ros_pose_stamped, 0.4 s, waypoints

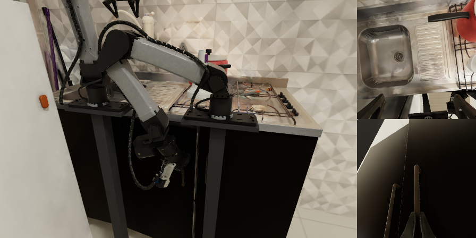R 66 -77 230, 48 -23 -85, 45 89 1, 8. L 274 215 773, 45 -4 -89, -11 -99 -1, 93. Camera -536 -221 703, 89 24 -40, 26 -97 0
right_pose: {position: {x: 0.0655, y: -0.0771, z: 0.2296}, orientation: {x: 0.224, y: 0.934, z: -0.060, w: 0.271}}
right_gripper: {position: 0.0080}
left_pose: {position: {x: 0.2743, y: 0.2147, z: 0.7729}, orientation: {x: 0.972, y: -0.055, z: 0.231, w: 0.005}}
left_gripper: {position: 0.0932}

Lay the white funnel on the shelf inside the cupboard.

right_pose: {position: {x: -0.0465, y: -0.0558, z: 0.2409}, orientation: {x: 0.383, y: 0.869, z: -0.136, w: 0.282}}
right_gripper: {position: 0.0018}
left_pose: {position: {x: 0.2824, y: 0.0867, z: 0.7415}, orientation: {x: 0.930, y: -0.292, z: 0.211, w: 0.066}}
